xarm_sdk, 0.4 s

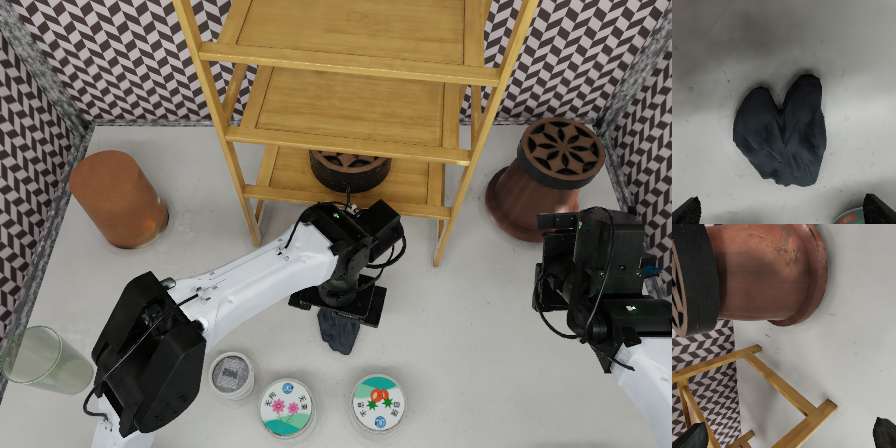R 344 -310 176, 73 -5 -68, -68 -5 -73, 94. L 285 -1 71, -1 0 -100, -26 -97 0, 94. Camera 2 -8 830, 51 1 -86, 1 -100 -1
right.set_servo_cartesian([343.6, -309.6, 176.3, -133.2, -4.2, -89.9])
right.set_gripper_position(845)
left.set_servo_cartesian([285.2, -1.1, 71.0, 179.9, 0.4, -14.9])
left.set_gripper_position(847)

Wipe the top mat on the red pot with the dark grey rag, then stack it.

right.set_servo_cartesian([390.6, -346.0, 183.9, -125.0, -1.8, -95.1])
right.set_gripper_position(846)
left.set_servo_cartesian([285.9, -0.8, 73.0, 180.0, 0.1, -15.1])
